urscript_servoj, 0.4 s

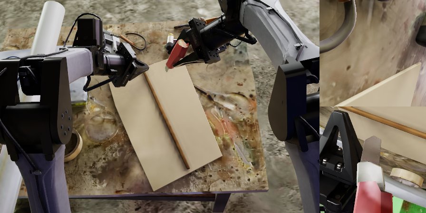R joints 15 144 136 -69 -53 77, 471 40 123, -9 81 -58, -85 -36 -38, 31. L joints 1 129 86 -13 41 -45, 518 133 29, 42 -64 -64, 35 -54 77, 0. Camera -19 13 720, 51 9 -86, 4 -100 -8
servoj([0.2641, 2.5219, 2.3822, -1.2106, -0.9250, 1.3385]) # right
rq_move(168) # right
servoj([0.0245, 2.2586, 1.5082, -0.2345, 0.7202, -0.7881]) # left
rq_move(255) # left

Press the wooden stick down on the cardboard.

servoj([0.3071, 2.5256, 2.3396, -1.0779, -0.9084, 1.4438]) # right
rq_move(255) # right
servoj([0.0282, 2.2505, 1.4982, -0.2386, 0.7177, -0.7825]) # left
